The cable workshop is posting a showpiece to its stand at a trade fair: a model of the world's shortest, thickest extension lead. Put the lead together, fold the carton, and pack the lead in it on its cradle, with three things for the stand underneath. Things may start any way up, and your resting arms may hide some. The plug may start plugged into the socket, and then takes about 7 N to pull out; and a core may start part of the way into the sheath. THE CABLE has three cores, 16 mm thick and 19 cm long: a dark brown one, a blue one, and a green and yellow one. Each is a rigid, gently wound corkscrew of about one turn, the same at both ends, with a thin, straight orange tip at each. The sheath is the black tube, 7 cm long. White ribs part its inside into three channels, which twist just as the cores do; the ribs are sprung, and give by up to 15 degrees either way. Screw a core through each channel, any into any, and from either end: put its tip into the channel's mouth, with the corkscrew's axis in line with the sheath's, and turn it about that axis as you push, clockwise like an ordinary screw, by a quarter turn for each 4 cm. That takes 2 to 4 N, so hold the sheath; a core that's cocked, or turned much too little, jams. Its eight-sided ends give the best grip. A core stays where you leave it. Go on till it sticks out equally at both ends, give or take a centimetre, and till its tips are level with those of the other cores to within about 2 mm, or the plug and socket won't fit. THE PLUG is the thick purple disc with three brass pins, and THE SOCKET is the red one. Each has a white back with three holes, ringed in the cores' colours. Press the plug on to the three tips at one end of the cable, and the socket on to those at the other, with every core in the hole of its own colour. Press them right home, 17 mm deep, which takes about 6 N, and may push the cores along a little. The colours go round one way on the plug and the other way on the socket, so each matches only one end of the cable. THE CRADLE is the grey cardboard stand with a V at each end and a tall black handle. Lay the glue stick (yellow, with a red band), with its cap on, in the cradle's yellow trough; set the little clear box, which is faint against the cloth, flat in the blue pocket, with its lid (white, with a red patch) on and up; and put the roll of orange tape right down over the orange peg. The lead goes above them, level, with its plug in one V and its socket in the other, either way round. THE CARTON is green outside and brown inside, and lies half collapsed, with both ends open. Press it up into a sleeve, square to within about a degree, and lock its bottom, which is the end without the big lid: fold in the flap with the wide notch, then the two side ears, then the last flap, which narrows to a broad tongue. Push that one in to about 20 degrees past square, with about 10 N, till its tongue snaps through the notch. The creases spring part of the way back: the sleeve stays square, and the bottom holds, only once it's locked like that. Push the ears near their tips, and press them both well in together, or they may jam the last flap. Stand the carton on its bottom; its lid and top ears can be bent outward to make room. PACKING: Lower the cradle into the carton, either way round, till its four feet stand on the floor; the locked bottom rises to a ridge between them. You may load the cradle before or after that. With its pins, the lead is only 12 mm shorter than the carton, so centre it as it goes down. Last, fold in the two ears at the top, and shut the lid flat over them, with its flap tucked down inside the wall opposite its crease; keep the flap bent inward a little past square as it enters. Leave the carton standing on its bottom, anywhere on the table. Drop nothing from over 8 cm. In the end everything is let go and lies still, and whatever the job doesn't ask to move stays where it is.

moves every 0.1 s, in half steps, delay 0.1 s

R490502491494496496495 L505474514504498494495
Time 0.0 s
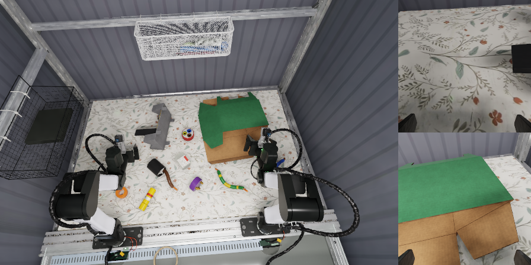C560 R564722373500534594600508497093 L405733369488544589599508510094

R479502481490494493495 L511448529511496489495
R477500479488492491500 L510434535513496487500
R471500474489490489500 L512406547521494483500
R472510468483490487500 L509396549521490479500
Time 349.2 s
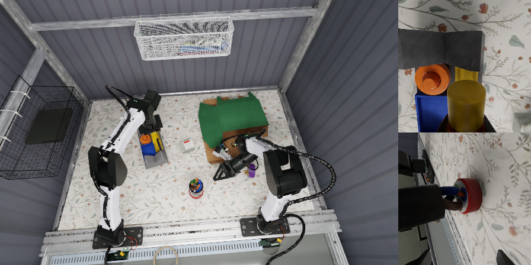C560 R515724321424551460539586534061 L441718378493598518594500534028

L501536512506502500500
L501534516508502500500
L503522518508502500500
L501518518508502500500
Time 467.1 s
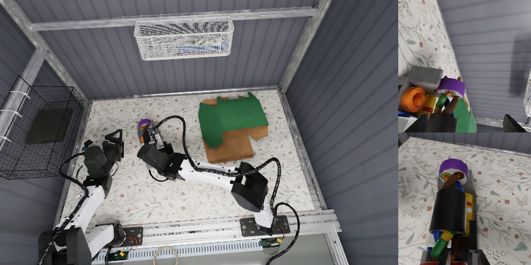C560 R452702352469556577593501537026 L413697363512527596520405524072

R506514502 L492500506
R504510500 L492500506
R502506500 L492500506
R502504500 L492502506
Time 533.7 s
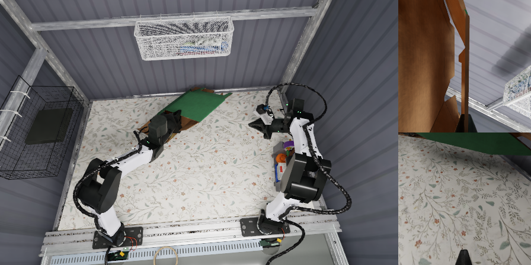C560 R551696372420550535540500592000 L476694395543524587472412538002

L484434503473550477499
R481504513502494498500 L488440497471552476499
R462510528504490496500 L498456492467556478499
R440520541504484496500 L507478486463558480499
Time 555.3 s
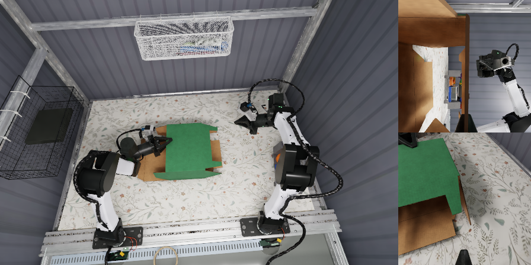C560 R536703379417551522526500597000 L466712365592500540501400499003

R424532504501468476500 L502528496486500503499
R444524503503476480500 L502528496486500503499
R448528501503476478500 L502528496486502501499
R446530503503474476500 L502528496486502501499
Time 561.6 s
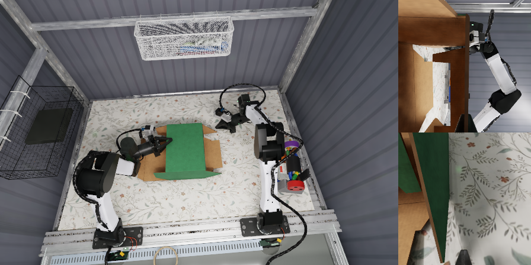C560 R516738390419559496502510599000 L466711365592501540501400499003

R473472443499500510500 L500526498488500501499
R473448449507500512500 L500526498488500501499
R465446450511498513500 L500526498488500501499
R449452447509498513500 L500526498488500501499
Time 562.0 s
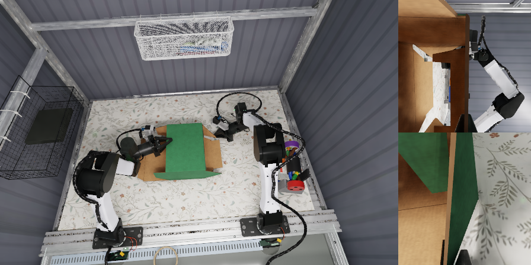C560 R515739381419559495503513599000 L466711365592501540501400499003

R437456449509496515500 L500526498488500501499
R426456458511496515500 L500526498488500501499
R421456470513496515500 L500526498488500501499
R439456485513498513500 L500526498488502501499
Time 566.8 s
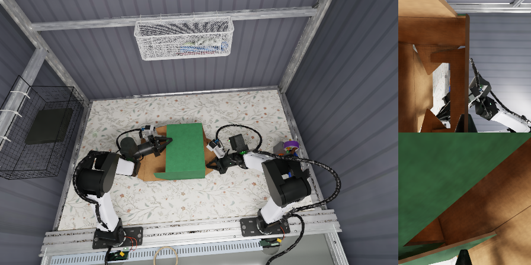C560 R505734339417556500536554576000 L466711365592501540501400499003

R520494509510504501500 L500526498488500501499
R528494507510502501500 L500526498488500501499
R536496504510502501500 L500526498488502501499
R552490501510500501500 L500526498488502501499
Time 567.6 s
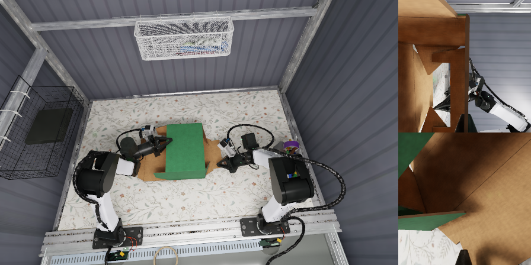C560 R519735342419559504542552574000 L466712365592501540501400499003

R518470493510492509500 L500526498488500501499
R520470497510494509500 L500526498488500501499
R518470499510494509500 L500526498488500501499
R512474497510494509500 L500526498488500501499
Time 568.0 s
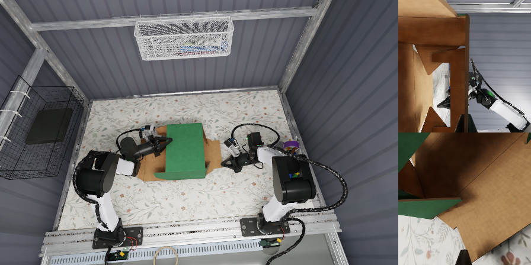C560 R524734341419559503541552575000 L466712365592501540501400499003

R508476496508494508500 L500526498488500501499
R508478496508496506500 L500520498490500501499
R508478498508496506500 L502516500494500500499
R510480499508496508500 L500512500
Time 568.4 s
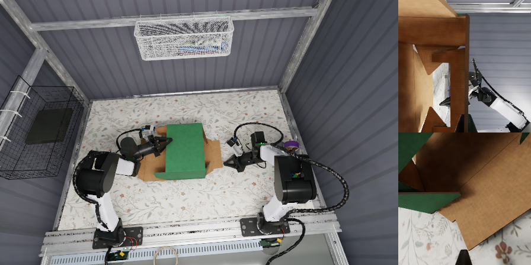C560 R526733341419559503540551576000 L466712365592501540501400499003

R506480500506496508500 L502510500
R500482500506496508500 L502510500
R494486498504496508500 L500510500
R492488496504498508500 L502510500
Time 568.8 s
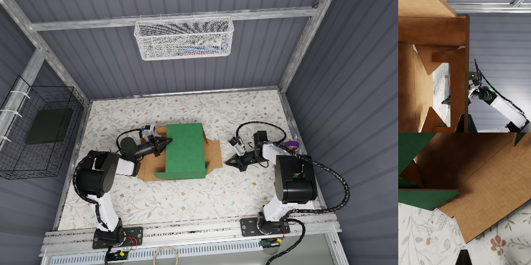C560 R528732342419558503539550578000 L466712365592501540501400499003

R492488498504498508500 L502510500
R492488498504498508500 L500512500
R492488498504500506500 L502510500
R492488498504500506500 L502510500
R494490498504500506500 L502510500
R492490498504500506500 L502510500
R492490498504500506500 L502510500
R492490498504500506500 L502510500
R492490498502500506500 L500510500
R492490496502500506500 L500510500
R496492506512494509500 L500508500498502498499
R499494514520490509500 L498504502498500496499
R503500528531486512500 L496502502
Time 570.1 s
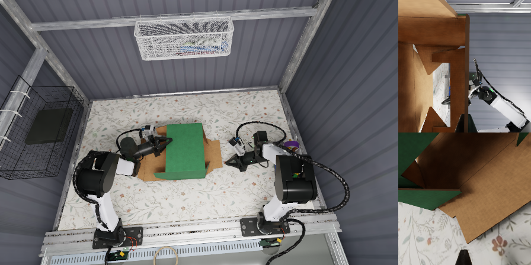C560 R528732342418557503537549579000 L466712365592501540501400499003

R506502540539482512500 L494504502498500494499
R505502548547478514500 L492504502498500492499
R505500550551476515500 L490502501498500492499
R505500548553476515500 L490502499498500492499
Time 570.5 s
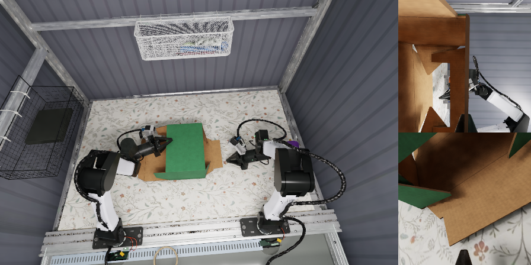C560 R530735348416553505528536589000 L466712365592499540500400499002

R506500546553476515500 L492502500498500494499
R506500544555476515500 L492502500
R506498544553476515500 L492502500
R502494530541482512500 L492502500
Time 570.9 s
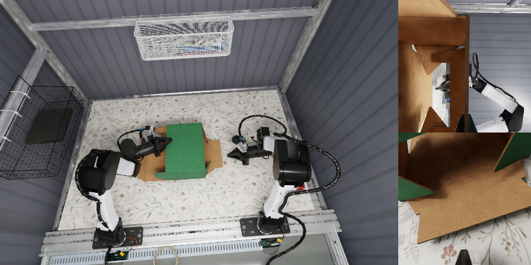C560 R531737356413548507517516597000 L466712365592498540499400499002

R495500522532486510500 L492502500
R489504511524488509500 L492502500
R487510511520490509500 L492502500
R487506511516492507500 L494502500
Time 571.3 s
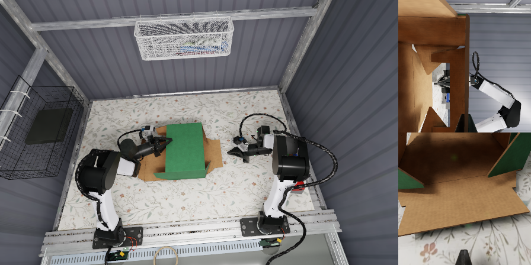C560 R532739359411545508511504599000 L466712365592498540498400499002

R488504507512494507500 L496502500
R486502505508496506500 L496502500
R484506503506498506500 L496502500
R482504501504498506500 L494502500
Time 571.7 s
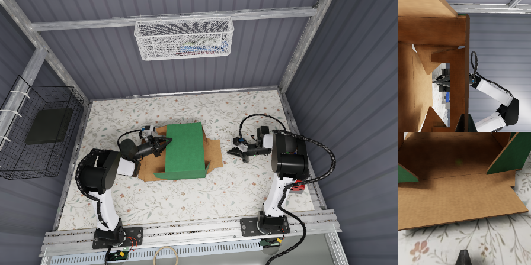C560 R531741360411544509510499600000 L466712365592498540498400499002

R482504497502498506500 L496502500
R482508491498498506500 L496502500
R485508487496498506500 L496502500
R487508485494498506500 L494502500
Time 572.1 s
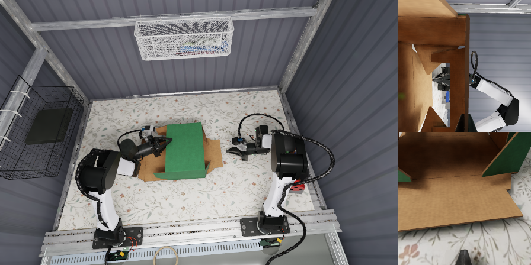C560 R530741362411544510509496600000 L466712365592498540498400499002

R489504485494498506500 L494502500
R489504485494498506500 L494502500
R489504485494498506500 L496502500
R489502485494498506500 L496502500
R489502485496500506500 L496502500
R489502487496500506500 L494502500
R489502485496498506500 L494502500
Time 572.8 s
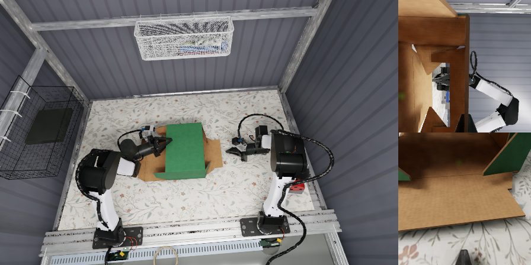C560 R530742361411544510509497600000 L466712365592498540498400499002

R489498487496498506500 L496502500
R489500487496498506500 L496502500
R489500487496498506500 L496502500
R489500487496498506500 L494502500
R489500487496498506500 L494502500
R489500487496498506500 L494502500
R491500487496498506500 L496502500
R494500492 L496502500
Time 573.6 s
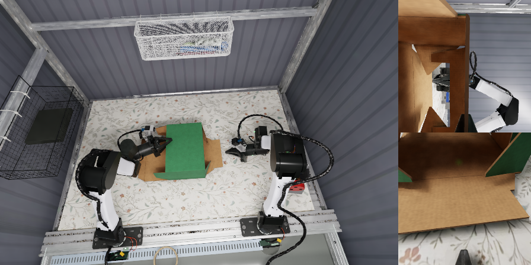C560 R529742360410543509509498600000 L466712365592498540498400499002

R498500496 L496502500
L496502500
L496502500
L494502500
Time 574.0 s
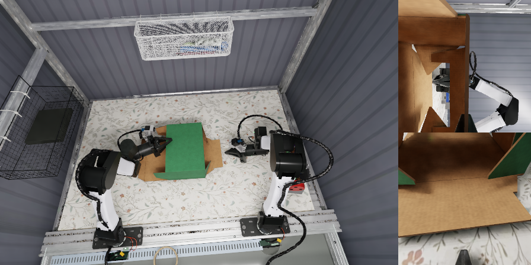C560 R529742360410542508509498600000 L466712365592498540498400499002

L494502500
L494502500
L496502500
L496502500
R490502497 L496504500
R482502497 L494502500
R470500498 L494502500
R464500502 L494502500
R464492506504502496500 L496502500
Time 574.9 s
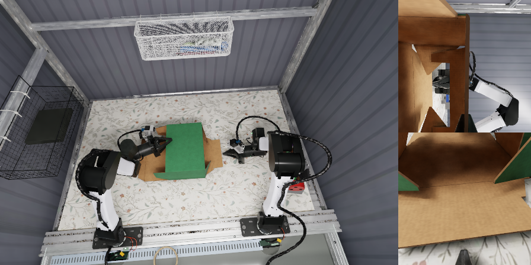C560 R525742358408539506507501600000 L466712365592497540498400499002

R465486510506506494500 L496502500
R475472513510508495500 L496502500
R479458517512510497500 L496502500
R483444523516510503500 L496504500496502500499
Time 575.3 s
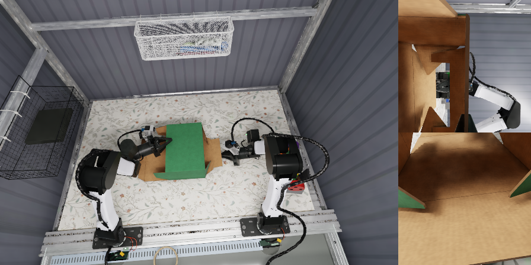C560 R520741356408538506508505600000 L466712365592497540498400499002

R483436527520508509500 L500504500
R483438525519504517500 L502508498496502504499
R481436521521502523500 L502510498494502504499
R479438517521500525500 L502514498494500506499
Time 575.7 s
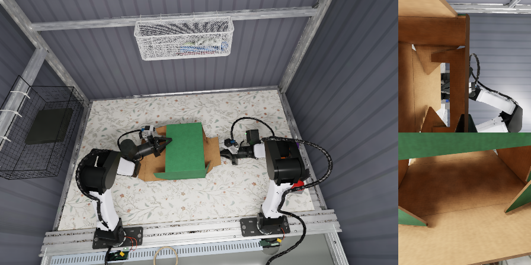C560 R518736356406533510512504599000 L466712365592497540498400499002

R477440515521498525500 L502516498492500508499
R477440517521496523500 L504520498490500507499
R477440515523494523500 L504522498490500507499
R475440515525492523500 L504522498490500505499
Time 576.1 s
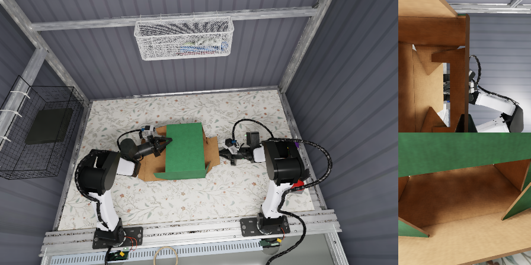C560 R516734356404526512514505599000 L466712365592499540499400499002

R475444513525492523500 L502520498490502505499
R477448513525492521500 L502520498490502505499
R477450511525492519500 L502520498490502505499
R477452511525494517500 L502520498490502503499
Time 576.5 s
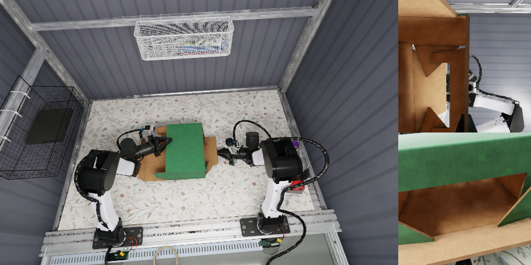C560 R514733356403519512514506599000 L466712365592500540500400499002

R479454511525494517500 L502520498490500503499
R479456511525496515500 L502520498490500503499
R479458511525496515500 L502520498490500503499
R477458511523498513500 L502520498490500503499
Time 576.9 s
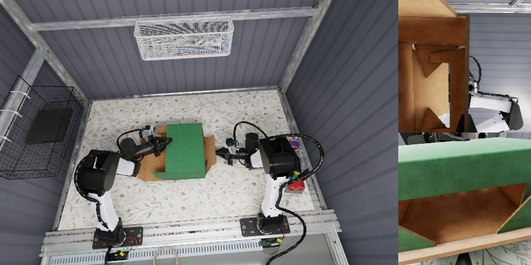C560 R512732356401512511512506599000 L466712365592500540500400499002

R475458511523498513500 L502520498490500503499
R479462511521502511500 L502520498490500503499
R485466513519504511500 L502520498490500503499
R491472514520504509500 L502518498490500503499
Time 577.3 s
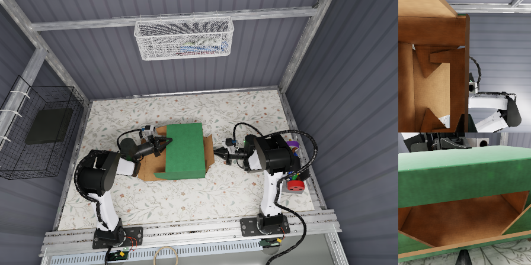C560 R511731356401507511511506599000 L466712365592500540500400499002

R497474516518506507500 L502518498492500504499
R501478516518506503500 L502516498492500504499
R503478518518506503500 L502512498494500504499
R505480518516506501500 L502508500496500504499
